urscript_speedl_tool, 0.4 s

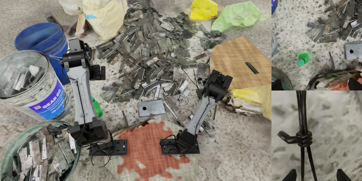R 503 996 587, 20 96 20, 96 -23 16, 59. L -214 594 465, -1 90 44, 100 -1 4, 95. Camera 1030, -1 84 54, 100 1 0

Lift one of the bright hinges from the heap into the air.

speedl(in_tool([0.073, -0.005, -0.084, 0.22, 0.05, 0.39]), a=5) # right
rq_move(97) # right
speedl(in_tool([0.000, 0.000, 0.000, 0.00, 0.00, 0.00]), a=5) # left
rq_move(0) # left
